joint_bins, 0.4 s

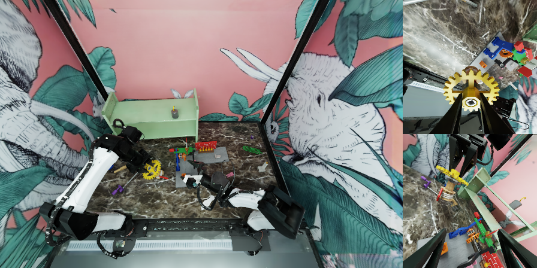R joints 50 79 21 58 -10 -40, 228 12 194, 51 86 -2, 66 -37 66, 85. L joints -16 78 85 -87 17 -64, 221 187 230, 6 -33 -94, 72 -64 27, 28. Camera -106 -46 891, 63 -2 -77, -1 -100 2

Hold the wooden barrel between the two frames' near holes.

128 128 128 128 128 128 234 137 130 105 159 177 112 0
